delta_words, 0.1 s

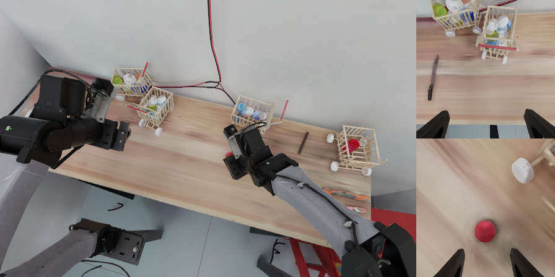R 89 709 207, -23 90 37, 87 1 50, 56. L -249 537 238, 9 89 45, 96 4 -26, 88. Camera 751, 0 93 36, 100 0 0

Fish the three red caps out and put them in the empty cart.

R left 5 down 7 away 12 tipaway 3 cw 2 tipleft 1 open 1 L right 4 up 10 near 15 tipnear 1 cw 2 tipright 2 open 1
